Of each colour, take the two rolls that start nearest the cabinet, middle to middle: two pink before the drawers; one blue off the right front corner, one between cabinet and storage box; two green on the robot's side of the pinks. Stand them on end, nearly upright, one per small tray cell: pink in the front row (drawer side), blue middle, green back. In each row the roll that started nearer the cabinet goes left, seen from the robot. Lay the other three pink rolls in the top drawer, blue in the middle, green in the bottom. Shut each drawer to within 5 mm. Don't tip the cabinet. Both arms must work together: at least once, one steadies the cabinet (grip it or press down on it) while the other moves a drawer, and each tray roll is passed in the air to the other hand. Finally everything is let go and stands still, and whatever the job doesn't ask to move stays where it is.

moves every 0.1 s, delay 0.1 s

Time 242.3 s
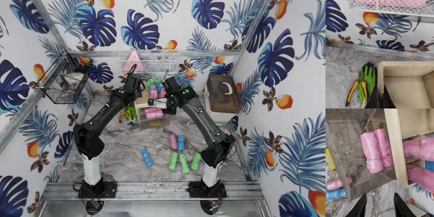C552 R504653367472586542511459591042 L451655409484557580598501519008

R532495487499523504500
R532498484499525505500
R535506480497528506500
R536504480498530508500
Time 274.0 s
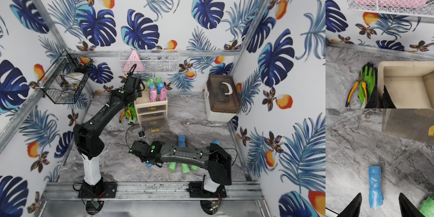C552 R475694322480587545590499543058 L450655409484557580598501519008

R507516483485497491500
R508514486487497492500
R509512487489497492500
R509511489490497492500
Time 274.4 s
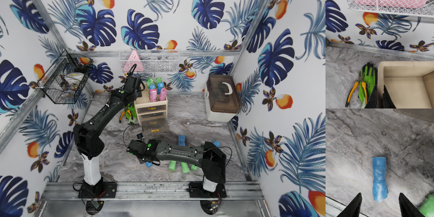C552 R474698319483593533589500545058 L450655409484557580598501519008

R508510490490497493500
R509511491490497492500
R510509492492497493500
R510507493494498494500
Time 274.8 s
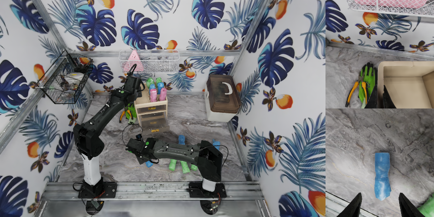C552 R473700318485595525588502547058 L450655409484557580598501519008

R511504493496498494500
R511503494498499495500
R511503495498499495500
R511503495498499495500
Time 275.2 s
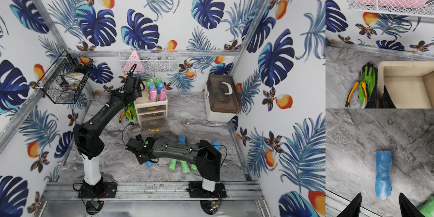C552 R473700317485596523588503548058 L450655409484557580598501519008

R511503496498499495500
R511503496498499495500
R511503496499499495500
R511503496499499495500
R511503496499499495500
R511503496499500495500
R511503496499500495500
R511503496499500495500
R511503496499500495500
R511503496499500495500
R511503496499500495500
R509502498499500496500
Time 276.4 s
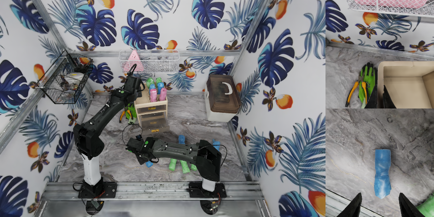C552 R474701316487597522588501548058 L450655409484557580598501519008

R506501499
R504501499
R503501499
R502501500
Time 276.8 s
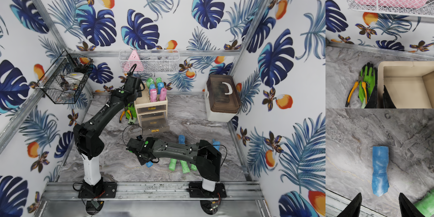C552 R475701316488597522588500548058 L450655409484557580598501519008

R502500500
R502500500
R502501500
hold
R501506502
R499511504
R496524508
R495536511500501499500
R496541511
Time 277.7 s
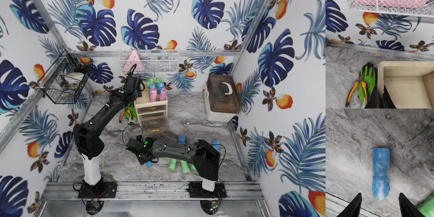C552 R474705318489597522588499547057 L450655409484557580598501519008

R495540510
R494531508
R494526506
R496521504
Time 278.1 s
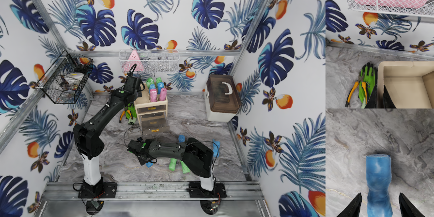C552 R473716320490597522588498547057 L450655409484557580598501519008

R497520503
R499516502
R500514501
R502510500500499500460
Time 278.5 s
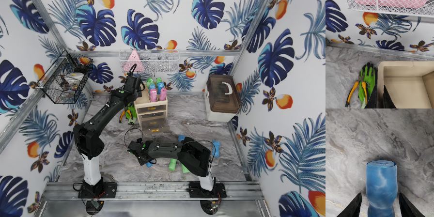C552 R472720321489597523588499547048 L450655409484557580598501519008

R502508499500499500460
R503507499500500499462
R504506499499500499473
R504506499499500499474
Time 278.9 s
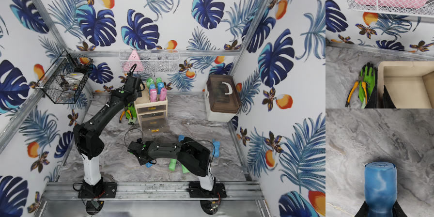C552 R471721321488597523588500547027 L450655409484557580598501519008

R504506499499500499474
R504500498
R505493497
R506477495500498498490
R507460494501497498490
R508445497503491498490
R508434502506485500490
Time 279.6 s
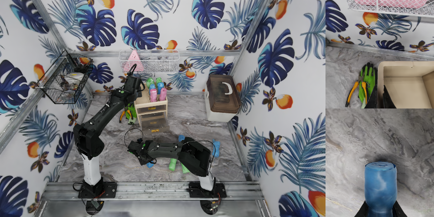C552 R474716320492597521587497548027 L450655409484557580598501519008

R509432506508479499490
R513437509509476497490
R515442513509474495490
R517446518510473494490
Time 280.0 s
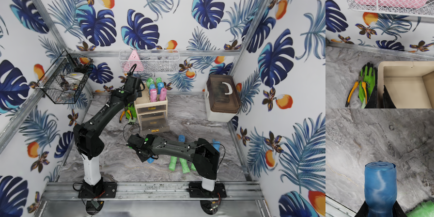C552 R475698322487596525575494566027 L450655409484557580598501519008

R518447524510472494490
R517448526511471495490
R516451530511471496490
R515454532511470496490
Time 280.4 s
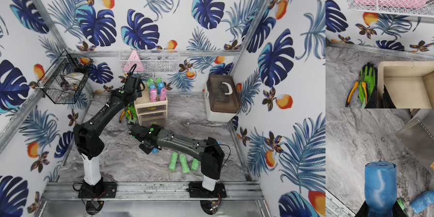C552 R479686331486595528556484581027 L450655409484557580598501519008

R513459534511470497490
R511463535510469497490
R506473521507476499490
R503478523507475499490
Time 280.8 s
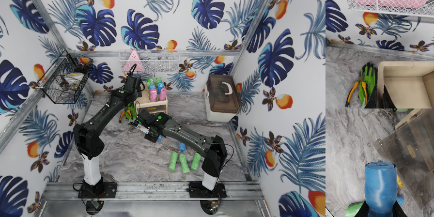C552 R484677344482593533535475590027 L450655409484557580598501519008

R503483527507474498490
R501484533508472499490
R501488535508474499490
R497492527507477499490
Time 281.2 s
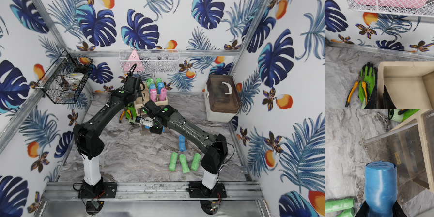C552 R487674354479592534514469594027 L450655409484557580598501519008

R493494522506479500490
R492493519506481502490
R492493517505483503490
R493493515505486503490
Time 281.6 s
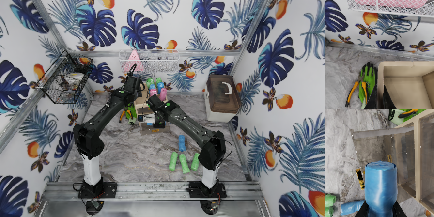C552 R488675360476592532497466594027 L450655409484557580598501519008

R492492514505489503490
R491492511505490503490
R491492510504491504490
R493493511504492504490
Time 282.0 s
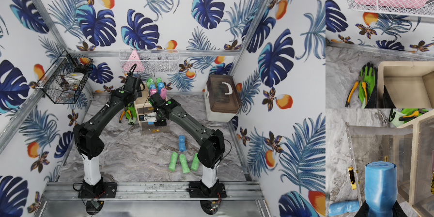C552 R488676363474591532489464593027 L450655409484557580598501519008

R493494511504492504490
R492494509504494504490
R491493506503495504490
R491493504502497504490
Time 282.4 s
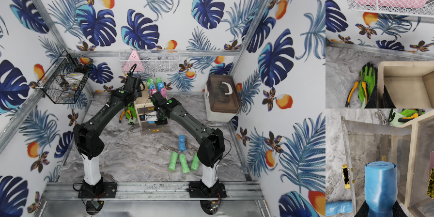C552 R488676365473590533484462591027 L450655409484557580598501519008

R492493503502497504490
R492493503502498504490
R493492503502498504490
R493492503501498504490
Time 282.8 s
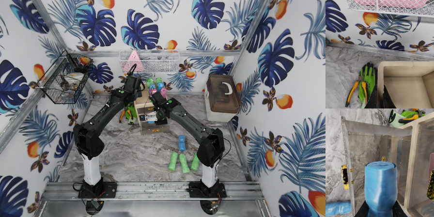C552 R488676365473590533484462591027 L450655409484557580598501519008

R493492502501499504490
R493492502501499504490
R494492502501499504490
R494492502501499504490
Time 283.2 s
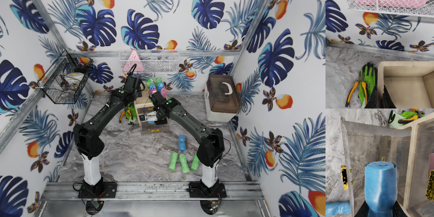C552 R488676365472590533483462591027 L450655409484557580598501519008

R494492502501499504490
R494492502501499504490
R494492502501499504490
R494494502501499504490
R496496501
R497498501
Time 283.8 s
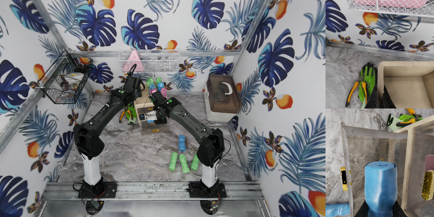C552 R487675366470590533484461591027 L450655409484557580598501519008

R498498501
R499498500
hold
hold
R499498501
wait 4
R499505503
R498511506502500500490
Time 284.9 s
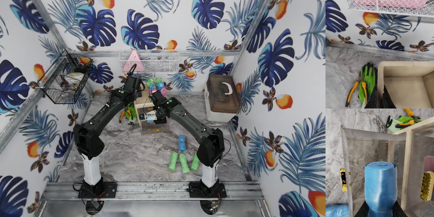C552 R486674366469589533484461591027 L450655409484557580598501519008

R497523511503500500490
R496536514503500499490
R497536516503500499490
R496532518504501500490
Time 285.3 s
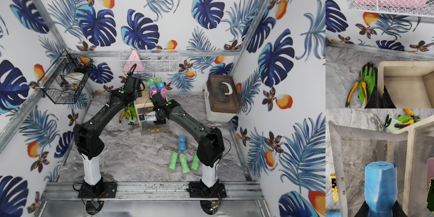C552 R485682369468588535484459590027 L450655409484557580598501519008

R497526519505501500490
R497522518505500500490
R498519515504500499490
R500517511503500499490
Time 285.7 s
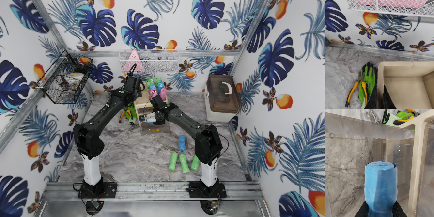C552 R484687374466586538485455588027 L450655409484557580598501519008

R501514506502501498517
R503511503501501498517
R503510501500501497514
R504511500499501497500
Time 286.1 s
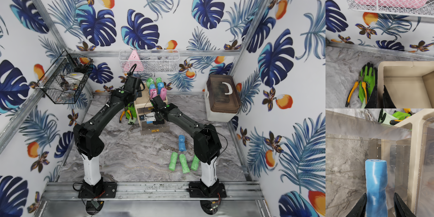C552 R483688376465585540486453587042 L450655409484557580598501519008

R505512498499501496500
R505512498499501496500
R505505495497501496500
R506498491496500496500
R508484484493501496500
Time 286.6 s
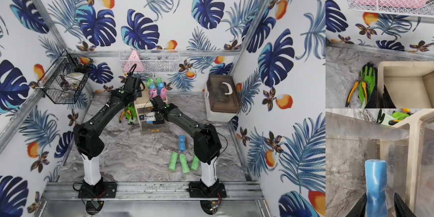C552 R483688376465585540486453587042 L450655409484557580598501519008

R508471479492502496500
R512468477490509498517
R517472476488516500517
R522479474487522500509
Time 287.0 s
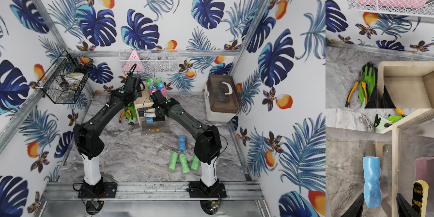C552 R485677374467586538491457590059 L450655409484557580598501519008

R525479475487526501500
R530478474489528502500
R533479474491530503500
R537486472491530503500
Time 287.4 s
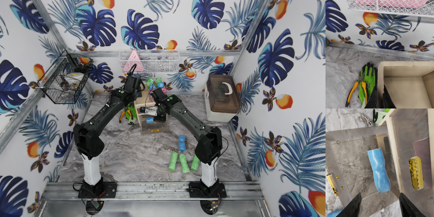C552 R490672369473589535514467593059 L450655409484557580598501519008

R539496471491531503500
R540510471489531502500
R540516473489531501500
R538519475490532501500
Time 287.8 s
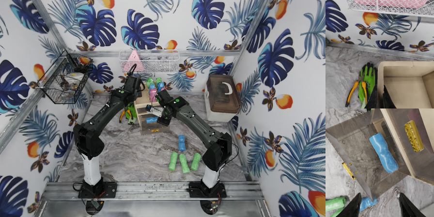C552 R500672361478591534540477589059 L450655409484557580598501519008

R537520476491531502500
R535521477492531502500
R534521480493531502500
R531521482494532502500
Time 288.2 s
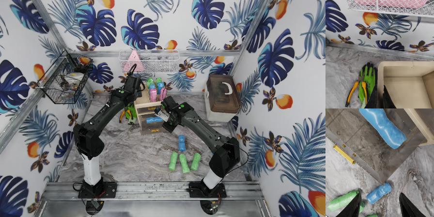C552 R509679354485594529563486576059 L450655409484557580598501519008

R529522483494532502500
R528523484494531501500
R528522485494531501500
R527522486494531501500
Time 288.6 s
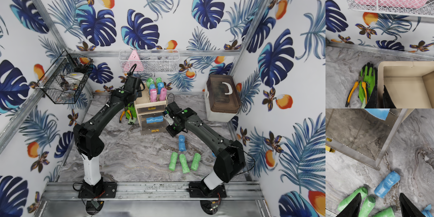C552 R517687349491597525583494556059 L450655409484557580598501519008

R527522486494531501500
R525521486494531500500
R523519487495529500500
R518514489496523499500
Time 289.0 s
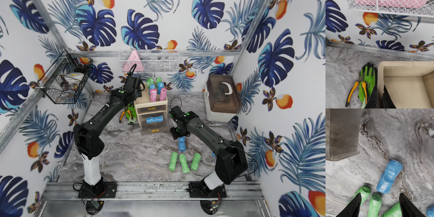C552 R523694346495598519595498531059 L450655409484557580598501519008

R517512490497520499500
R516510491497517499500
R516510491497516499500
R515509491497514498500
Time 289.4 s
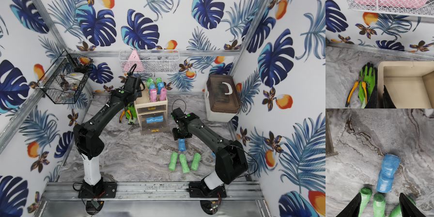C552 R526697345498599517599500514059 L450655409484557580598501519008

R513508491497512498500
R512509490497511498500
R513510490496511498500
R513510490496511498500
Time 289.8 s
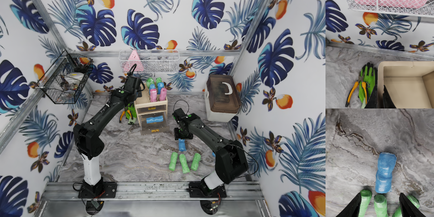C552 R528699345498599515600501504059 L450655409484557580598501519008

R511508491497508498500
R509507491497505498500
R507506490497503497500
R507505491497502497500
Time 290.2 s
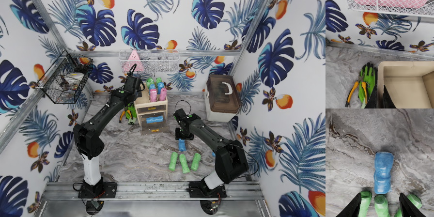C552 R529700345498599515600502499059 L450655409484557580598501519008

R507505491497502497500
R507505490497502497500
R507505490497502497500
R507505491497502497500
R507505491497502497500
R508505491497501497500
R508505491498501497500
R508505491498501497500
R507505490497501497500
R507504490497501497500
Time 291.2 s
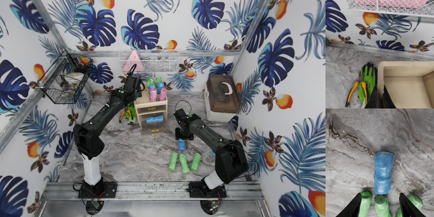C552 R529700345498599515600502499059 L450655409484557580598501519008

R507504490497501497500
R507504491498501496500
R508504491498501496500
R507503491498501496500
R508502492498501497500
R507502492498501497500
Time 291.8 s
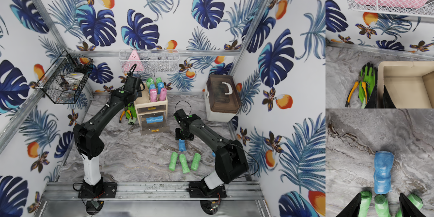C552 R529700345498599514600502499059 L450655409484557580598501519008

R507502492498501497500
R507502492498501497500
R507502492498501497500
R507502492498501497500
R507502492498501497500
R507507494498502497500
R506512497499502497500
R505523502500503497500
R504532507500503498500
R503538510501503498500
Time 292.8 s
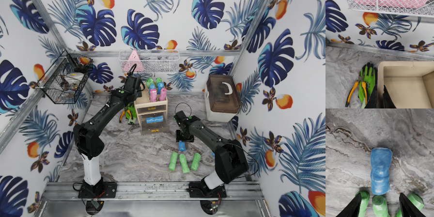C552 R530705343500599512600500497059 L450655409484557580598501519008

R501539512501503499500
R500533511
R499527512503501500500
R499522510
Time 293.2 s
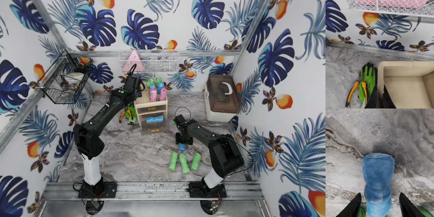C552 R531716344501599511600500495059 L450655409484557580598501519008

R499519507
R500515505
R500513503
R501510502500500498460
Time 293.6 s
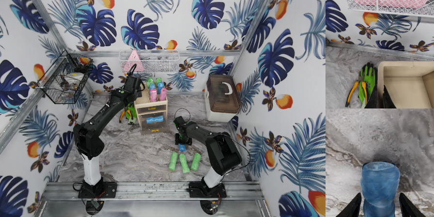C552 R530720346500599513600501495059 L450655409484557580598501519008

R502508501500500498460
R502507500499500498460
R502507500499500498473
R502506500499500498474
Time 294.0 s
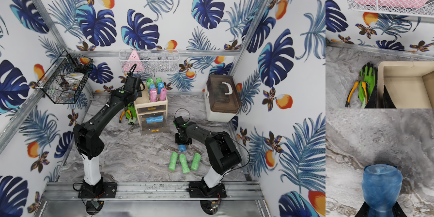C552 R530720346500599513600501495027 L450655409484557580598501519008

R502506500499500498474
R502506500499500498474
R502500499
R502493499
R502477498499498498490
R501461498500496498490
R500452500503490498490
R500450500504483497490
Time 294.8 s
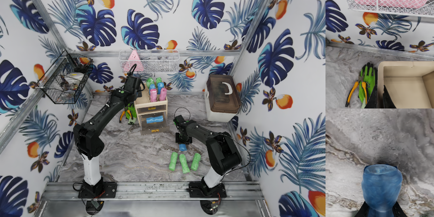C552 R530713346500599513600500496027 L450655409484557580598501519008

R501455499503477495490
R501461497502472494490
R500463497503470494490
R500461497504469494490
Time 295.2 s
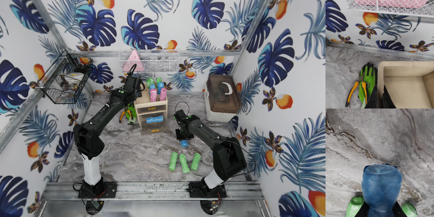C552 R530702347500599515598497518027 L450655409484557580598501519008

R497457499504468495490
R494454501504468495490
R490450502504467495490
R488449501504467495490
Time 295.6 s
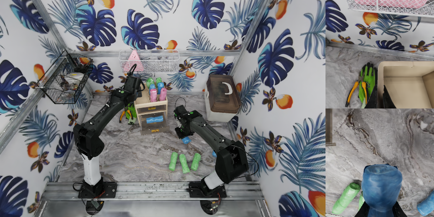C552 R528690348499598519589493544027 L450655409484557580598501519008

R481449502503468495490
R475452504502468494490
R468463506501470494490
R466474506500472493490
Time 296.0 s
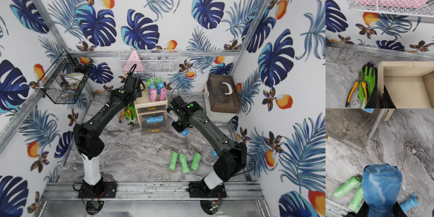C552 R519673352494597524572487568027 L450655409484557580598501519008

R473484504499477494490
R471490507500477494490
R468493510501476495490
R473496508502480496490
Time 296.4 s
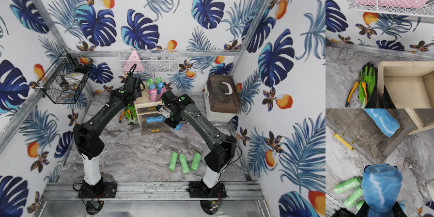C552 R509669355493597523554484583027 L450655409484557580598501519008

R473500509502478497490
R473501510503476497490
R468501515504472497490
R466504515505470497490
